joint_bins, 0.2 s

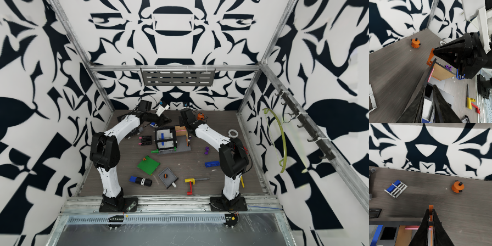R joints 32 106 84 -14 19 13, 481 -66 205, 82 12 -56, 16 -99 1, 7. L joints -17 113 95 -28 44 14, 450 40 210, 26 -81 -52, -82 -47 32, 19. Camera -129 -46 891, 63 -2 -77, -1 -100 1

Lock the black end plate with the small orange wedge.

129 126 123 132 131 127 0 128 128 128 128 128 128 52
